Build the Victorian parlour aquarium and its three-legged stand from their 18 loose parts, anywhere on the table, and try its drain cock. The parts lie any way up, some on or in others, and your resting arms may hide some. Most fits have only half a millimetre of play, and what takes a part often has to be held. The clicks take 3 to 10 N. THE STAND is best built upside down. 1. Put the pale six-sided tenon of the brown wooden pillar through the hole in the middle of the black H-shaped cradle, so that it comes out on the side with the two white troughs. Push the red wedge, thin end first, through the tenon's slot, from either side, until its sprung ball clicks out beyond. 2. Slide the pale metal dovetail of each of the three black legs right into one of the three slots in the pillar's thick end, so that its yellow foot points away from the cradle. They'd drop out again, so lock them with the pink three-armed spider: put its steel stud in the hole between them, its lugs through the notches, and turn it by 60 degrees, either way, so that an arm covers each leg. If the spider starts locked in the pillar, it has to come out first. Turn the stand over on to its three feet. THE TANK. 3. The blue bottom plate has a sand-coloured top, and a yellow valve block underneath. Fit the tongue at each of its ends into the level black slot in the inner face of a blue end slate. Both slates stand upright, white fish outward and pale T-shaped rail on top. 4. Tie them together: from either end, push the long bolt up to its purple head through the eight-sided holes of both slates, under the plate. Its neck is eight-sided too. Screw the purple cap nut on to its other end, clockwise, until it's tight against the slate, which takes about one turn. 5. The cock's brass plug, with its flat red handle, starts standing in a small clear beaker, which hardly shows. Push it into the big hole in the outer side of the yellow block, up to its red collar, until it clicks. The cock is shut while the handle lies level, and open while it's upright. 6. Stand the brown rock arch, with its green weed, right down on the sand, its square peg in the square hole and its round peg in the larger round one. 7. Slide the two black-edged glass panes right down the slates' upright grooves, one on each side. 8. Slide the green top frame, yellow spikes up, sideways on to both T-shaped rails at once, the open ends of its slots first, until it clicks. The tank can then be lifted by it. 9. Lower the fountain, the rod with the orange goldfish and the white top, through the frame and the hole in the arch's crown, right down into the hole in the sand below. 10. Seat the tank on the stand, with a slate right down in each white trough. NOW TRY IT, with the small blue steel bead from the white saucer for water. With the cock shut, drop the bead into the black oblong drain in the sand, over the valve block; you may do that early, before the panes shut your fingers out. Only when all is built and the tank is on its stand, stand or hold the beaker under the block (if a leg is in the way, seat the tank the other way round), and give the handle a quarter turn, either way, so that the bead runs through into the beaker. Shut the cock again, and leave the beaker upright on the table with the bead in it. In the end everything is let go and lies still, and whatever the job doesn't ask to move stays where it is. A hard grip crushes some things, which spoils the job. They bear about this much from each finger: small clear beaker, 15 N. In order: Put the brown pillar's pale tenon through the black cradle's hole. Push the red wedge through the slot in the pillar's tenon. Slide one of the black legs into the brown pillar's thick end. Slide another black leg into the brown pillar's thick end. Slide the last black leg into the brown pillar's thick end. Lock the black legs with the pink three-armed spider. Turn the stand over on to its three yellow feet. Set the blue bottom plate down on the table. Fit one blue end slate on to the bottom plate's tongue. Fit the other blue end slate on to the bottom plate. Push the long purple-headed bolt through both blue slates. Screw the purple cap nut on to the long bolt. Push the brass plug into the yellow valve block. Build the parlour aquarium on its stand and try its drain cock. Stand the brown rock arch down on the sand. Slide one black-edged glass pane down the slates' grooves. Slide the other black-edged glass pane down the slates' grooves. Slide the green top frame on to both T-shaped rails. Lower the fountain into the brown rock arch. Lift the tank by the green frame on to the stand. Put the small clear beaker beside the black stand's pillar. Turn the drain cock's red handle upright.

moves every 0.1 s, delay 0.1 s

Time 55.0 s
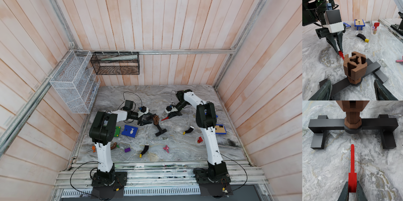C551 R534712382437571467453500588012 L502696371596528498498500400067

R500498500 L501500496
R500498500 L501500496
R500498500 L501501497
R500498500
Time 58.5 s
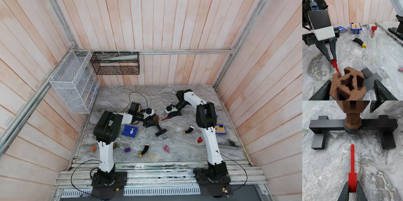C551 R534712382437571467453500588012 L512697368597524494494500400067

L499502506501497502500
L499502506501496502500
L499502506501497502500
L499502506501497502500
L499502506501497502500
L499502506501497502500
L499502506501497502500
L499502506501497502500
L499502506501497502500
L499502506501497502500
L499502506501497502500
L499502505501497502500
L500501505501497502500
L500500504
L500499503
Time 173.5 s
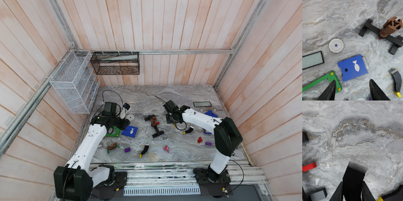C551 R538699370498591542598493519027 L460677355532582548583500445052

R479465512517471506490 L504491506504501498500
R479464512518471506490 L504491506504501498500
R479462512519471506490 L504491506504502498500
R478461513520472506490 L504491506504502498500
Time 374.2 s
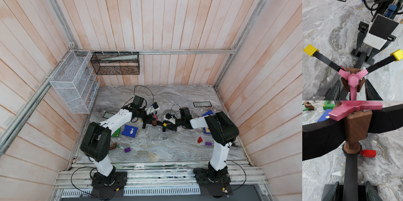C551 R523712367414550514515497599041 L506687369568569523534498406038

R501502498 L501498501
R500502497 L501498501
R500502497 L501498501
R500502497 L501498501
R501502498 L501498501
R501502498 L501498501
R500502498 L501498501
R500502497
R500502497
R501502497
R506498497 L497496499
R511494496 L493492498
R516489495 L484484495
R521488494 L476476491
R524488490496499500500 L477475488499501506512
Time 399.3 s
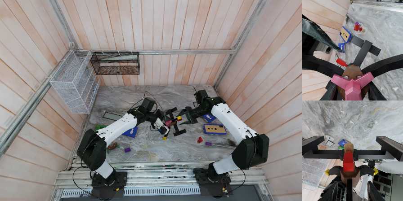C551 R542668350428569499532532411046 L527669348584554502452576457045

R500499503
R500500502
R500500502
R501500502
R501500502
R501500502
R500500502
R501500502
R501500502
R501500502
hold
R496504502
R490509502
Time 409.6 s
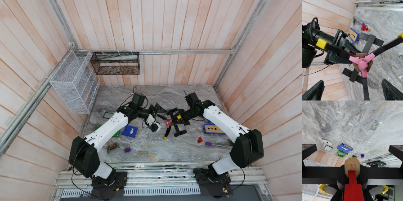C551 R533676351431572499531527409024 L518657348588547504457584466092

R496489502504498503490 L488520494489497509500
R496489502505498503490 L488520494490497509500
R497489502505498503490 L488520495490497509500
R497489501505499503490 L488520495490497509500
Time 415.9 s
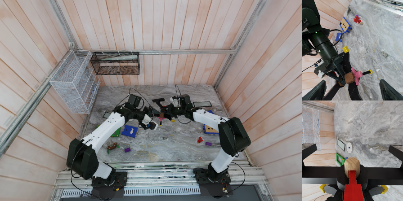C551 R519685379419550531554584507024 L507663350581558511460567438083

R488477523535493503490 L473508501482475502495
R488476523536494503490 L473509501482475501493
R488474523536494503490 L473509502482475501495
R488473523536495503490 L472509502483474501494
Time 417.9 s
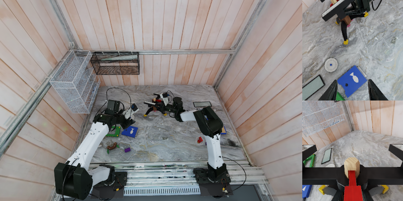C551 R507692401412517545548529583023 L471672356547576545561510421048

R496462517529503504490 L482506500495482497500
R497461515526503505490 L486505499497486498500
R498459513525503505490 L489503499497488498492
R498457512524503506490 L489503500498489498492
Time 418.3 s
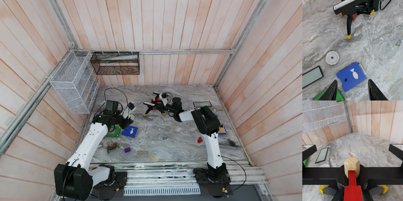C551 R506693404412514546548519586023 L467673356542577548572504430046

R497457513525503506490 L488503500498488498500
R497458513525503506490 L487503500498488498500
R497458512525503506490 L488504500498488498500
R498456510524503506490 L490503500498490498500
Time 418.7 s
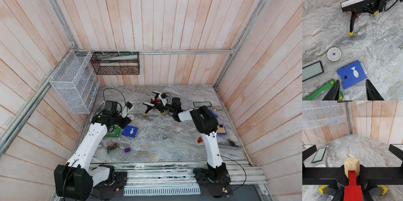C551 R505694406412511546548512587023 L464674357538578549579501438041

R499454509522503506490 L493503499499493499500
R500453507520503507490 L495502498500496500500
R500453507519503507490 L496502498
R500454506518503507490 L496502498
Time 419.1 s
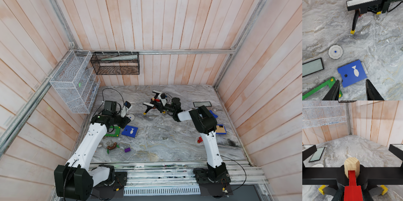C551 R504694407412510547547509588023 L463674357537579550581499441041

R500455506518503507490 L497501499
R500455506518503507490 L497501499
R500455507518503507490 L497501499
R500456507517503507490 L497501498
R500456506517503507490 L497501499
R500456506517503507490 L497501499
R500457506517503507490 L498501499
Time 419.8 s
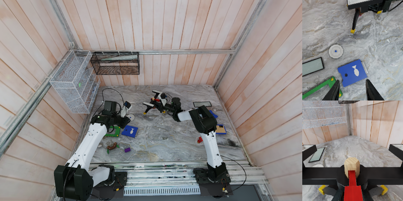C551 R504694407412510547547508588023 L462674357536579550582499442041

R500457506517503507490 L498501499
R500457506517503507490 L498501499
R500457506517503507490 L498501499
R500457506517503507490 L498501499
R500458505516502507490 L498501499
R500463504514502506490 L498501499
R501470502511501505490
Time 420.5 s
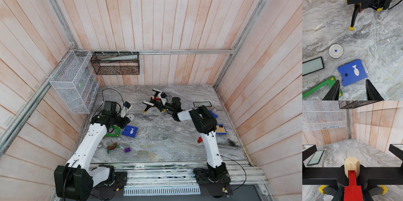C551 R504689408412504548548504588023 L462675357536579550582499442041

R501475501509501504490
R501476500509501504490
R501476500509501504490
R501477500508500503490
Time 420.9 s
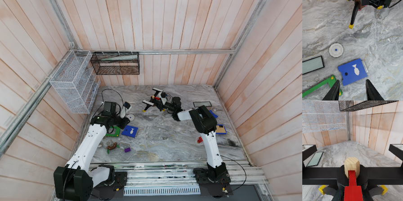C551 R504689408412503548548503587023 L462675356535579550582500443041

R501477500508500503490
R501477500508500503490
R501478500508500503490
R501477500507500504490
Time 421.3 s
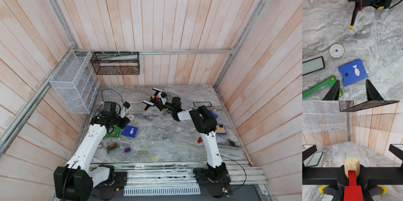C551 R504689408412503548548502587023 L462675357535579551582500443041

R501477500507500504490
R501477500507500504490
R501477500507500504490
R501477500507500504490
R501478500507500504490
R501479500507500503490
R501481500506500503490
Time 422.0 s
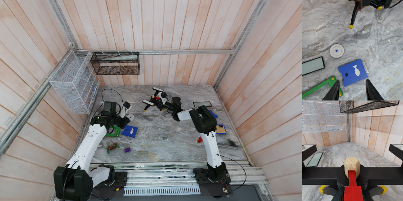C551 R504687408412501548548501588023 L462675357535579551582500443041

R501484500505500502490
R501485500504500502490
R501486500504500502490
R501486500504500502490
R501486500504500502490
R501486500504500502490
R501486500504500502490
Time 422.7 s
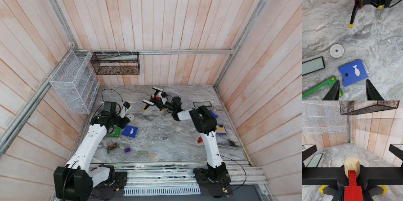C551 R504687408412500548548500588023 L462675357535579551582500443041

R501487500503500502490
R501489499
R501491499
R501492500 L500500499
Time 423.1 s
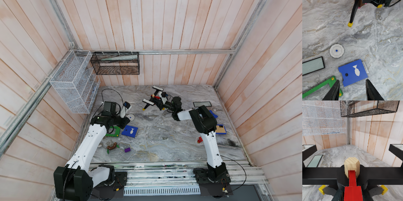C551 R504685408412498548548499587023 L462675357535579551582500443041

R501493500 L499500498499500501500
R501493500 L499500498
R501493500 L499500498
R501493500 L499500498
R501493500 L499500498
R501493500
R501493500
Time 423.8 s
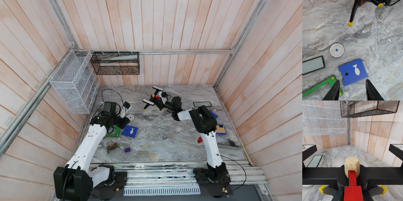C551 R504685408412498548548498587023 L462675356535579550582500443041

R501493499
R500494499 L500498501
R500495499 L500497501
L500497502
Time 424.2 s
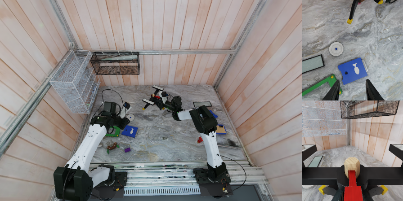C551 R504684408413497548548498587023 L461675356535580550582500443041

L500497502
L500497502
L500497502
L501497502
L501497502
L501497502
L501497502
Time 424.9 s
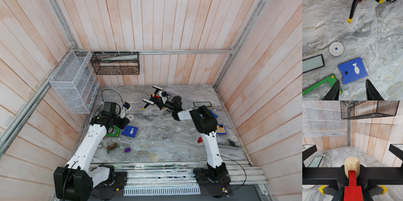C551 R504683408413497548548498587023 L461675356534580550582500443041

L501497502
R500503500 L501497502
R500502500 L501497502
R500502500 L501498501
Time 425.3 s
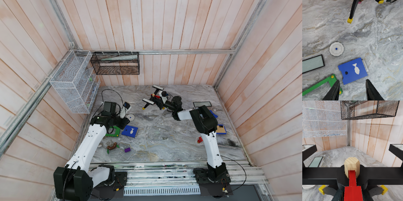C551 R504683408413497548548498587023 L461675356534579550582500443041

R500502500
R500502500
R500502500
R500510500
R500518500
R500526500
R500534500
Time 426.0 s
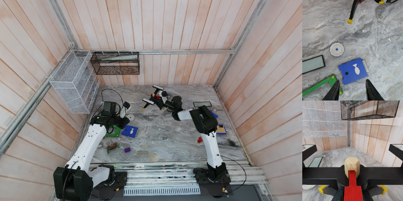C551 R504682408413495548548497587023 L461674356534579550582500443041

R499544500496500499490
R499553500494500498490
R499551500493500498490
R500546500494500498490
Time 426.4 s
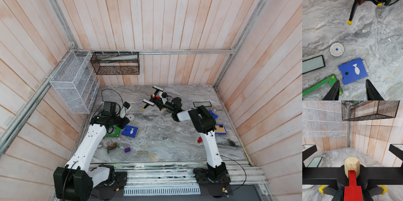C551 R504687408412495548548497588023 L461674356534579550582500443041

R500540500496500499490
R500535500497500499490
R500536500497500499490
R500537501496500498490
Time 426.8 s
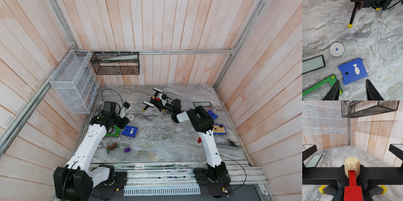C551 R504690408412494548548498588023 L461674356534579550582500443041

R500534501496500498490
R500534501496500498490
R499535500497500498490
R499534500497500498490
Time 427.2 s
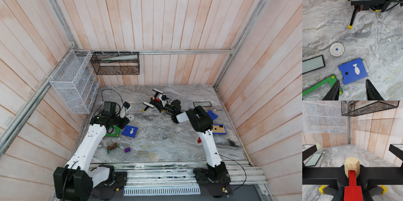C551 R504692408412495548548498588023 L461674356534579550582500443041

R500533500496500498490
R500531501496500498490
R500528500496500498490
R500528500496500498490
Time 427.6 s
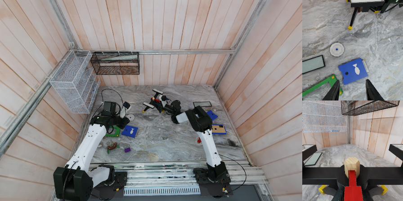C551 R504693408412494548548498588023 L461674356534579550582500443041

R500529500496500498490
R500529500496500498490
R500529500496500498490
R500529500496500498490
R500529500496500498490
R500527499496500498490
R500520499497500498490
R500509500
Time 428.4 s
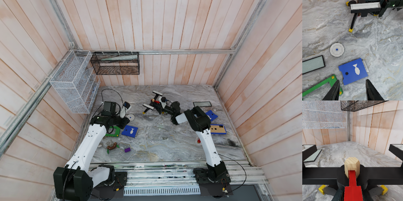C551 R504698408412496548548499588023 L461674356534579550582500443041

R500506500
R500507500
R500507500
R500507500
R500507500
R499507500
R500507500
R500506499
R500506499
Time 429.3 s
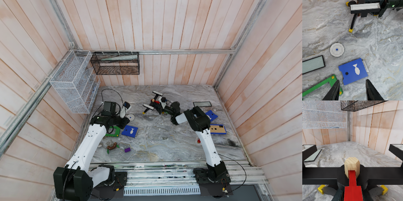C551 R504699408412496548548499588023 L461674356534579550582500443041

R500506499
R500507499
R501508500
R501508500
R501509500
R500509499
R500510499
R500510499498500499509
R500510499
R500510499
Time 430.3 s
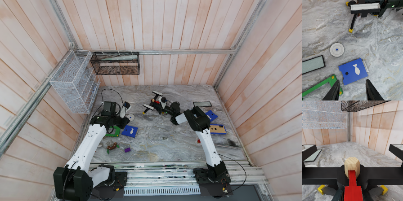C551 R504698408412495548548498588023 L461674356534579550582500443041

R501511500
R501510500
R501510499497500499514
R501510499497500499512
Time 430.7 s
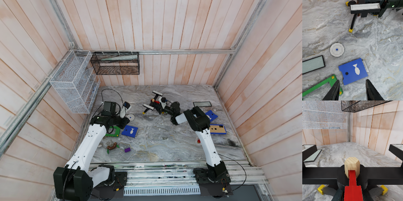C551 R504698408412495548548498588029 L461674356534579550582500443041

R504511497497500499519
R507516495495500497512
R513516491495500497513
R520516488494500497507
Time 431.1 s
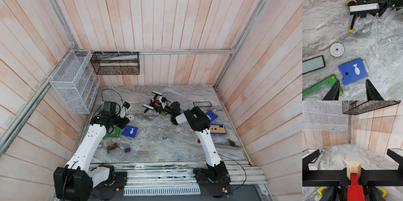C551 R504697407412492547548496588050 L461674356534579550582500443041

R527513486494501497500
R529507486494501497500
R526499487495500498500
R521494489497500499500
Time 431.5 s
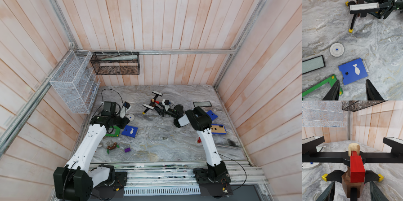C551 R512700404413495549549497587053 L461674356534579550582500443041

R517496490496499498500
R514502490494500498500
R513505491493500498500
R513505492493500498500
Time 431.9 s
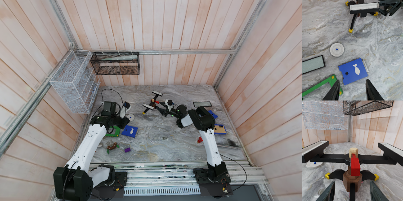C551 R515697402412493548548495588053 L461674356534579550582500443041

R513505492493500498500
R513505493493500498500
R511504494493500498500
R508505495493500498500
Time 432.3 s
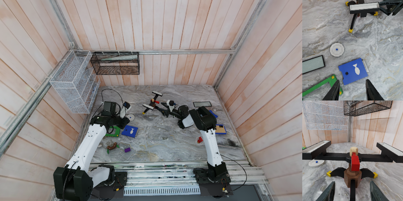C551 R518697400412492547548495588053 L461674356534579550582500443041

R507507495493500497500
R506508496492500497500
R506509496492501497500
R506509497492501497500
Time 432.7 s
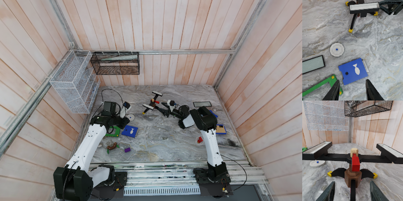C551 R518696400412492547547495588053 L461674356534579550582500443041

R505510497492501497500
R505510498492501497500
R505510498492501497500
R505510498492501497500
R505510498492501497500
R505510498492501497500
R505510498493501498500
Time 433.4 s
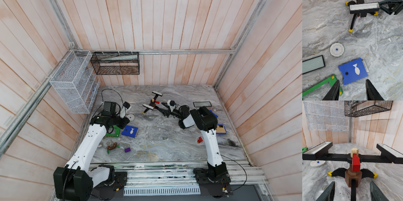C551 R518696399412493547547495588053 L461674356534579550582500443041

R503510500494501498500
R502510500495500498500
R501509500495500498500
R501508500495500499500
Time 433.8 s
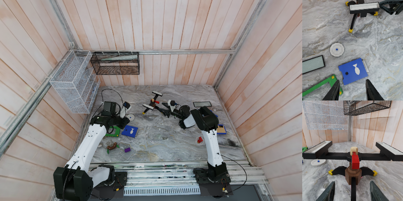C551 R519696399412495548548497588053 L461674356534579550582500443041

R501507499496500499500
R500507499496500499500
R501507499496500499500
R501506500496500499500
R501507500496500499500
R500506500496500499500
R500506499497500499500
R500506500497500499500
R500506500497500499500
R500506499497500499500
R500506500497500499500
R501501500495500497485
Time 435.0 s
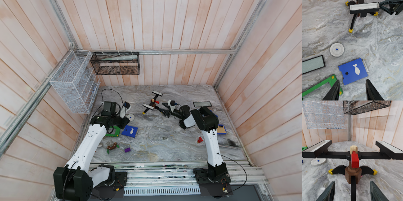C551 R519697399412495548548497588053 L461674356534579550582500443041

R502495500494500495485
R502490500494501493477
R502489500494501491485
R501495500492500490477
